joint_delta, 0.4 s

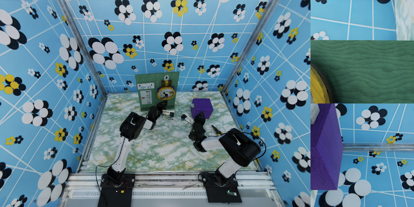R joints 34 95 25 70 62 -89, 363 -239 172, 88 -47 0, 0 -1 100, 29. L joints -29 135 72 63 6 90, 525 -10 109, 82 -58 -1, -2 0 -100, 29. Camera -129 66 893, 64 1 -77, 0 -100 -2

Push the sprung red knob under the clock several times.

R500500500500500500501 L500524495479500502499
